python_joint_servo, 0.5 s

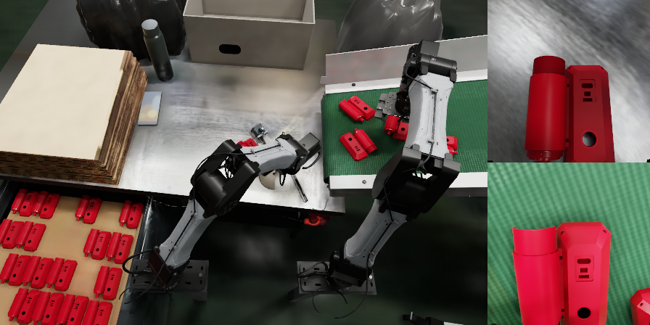R joints -18 111 115 -78 16 3, 384 -407 225, 15 -33 -93, -43 -87 24, 92. L joints -49 131 94 -50 -44 -85, 373 -22 43, 55 43 -71, 60 -80 -1, 95. Camera -106 30 889, 47 0 -88, 1 -100 1
right.servo_j([-0.321, 1.945, 2.002, -1.363, 0.275, 0.058])
right.gripper.move(0.092)
left.servo_j([-0.861, 2.278, 1.636, -0.881, -0.774, -1.486])
left.gripper.move(0.095)

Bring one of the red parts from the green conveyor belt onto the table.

right.servo_j([-0.345, 1.973, 1.934, -1.259, 0.244, 0.020])
left.servo_j([-0.808, 2.315, 1.590, -0.736, -0.765, -1.403])
